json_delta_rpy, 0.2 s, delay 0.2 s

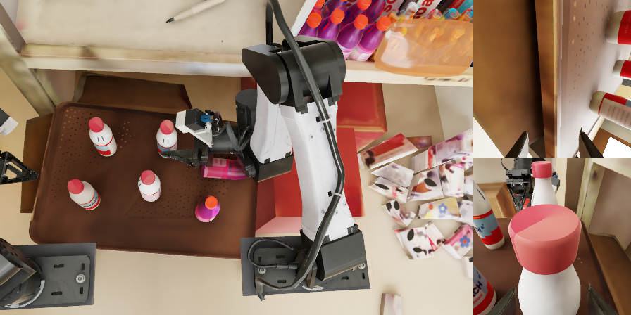R 263 8 407, 10 96 -27, 99 -10 0, 59. L 202 290 348, -7 -76 -65, -10 -64 76, 41. Camera -4 12 1184, 28 -17 -95, -5 -99 16

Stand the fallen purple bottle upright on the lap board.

{"right": {"position": {"x": -2.5, "y": -22.2, "z": 2.4}, "rotation": {"roll": -0.1, "pitch": 0.6, "yaw": -0.2}, "grip": 0.65}, "left": {"grip": 0.46}}
